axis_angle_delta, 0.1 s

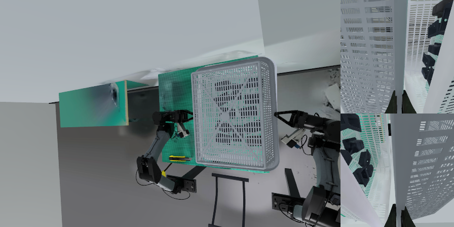R 443 -235 182, 28 96 0, 0 0 100, 8. L 443 124 180, 0 -100 0, 0 0 -100, 8. Camera 469 -217 1038, -1 49 -87, -3 -87 -49

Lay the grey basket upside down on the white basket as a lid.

right position: -0.1 0.1 0.1; rotation: 0.31 0.77 0.56 0.8; gripper: 0.5
left position: 0.5 -0.2 0.0; rotation: -0.07 0.33 0.94 1.7; gripper: 0.5
